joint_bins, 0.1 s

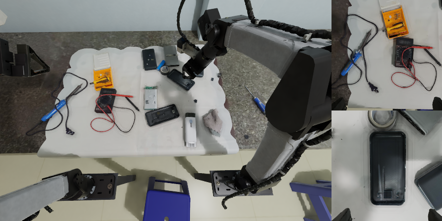R joints 15 117 97 -52 -12 -31, 443 -125 100, 25 28 -93, 74 -67 0, 83. L joints 14 77 98 -83 6 12, 276 330 307, 48 1 -88, 0 -100 -1, 93. Camera 42 -6 552, 42 -1 -91, -2 -100 0

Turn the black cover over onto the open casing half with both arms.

128 130 119 139 128 128 229 128 128 128 128 128 128 255
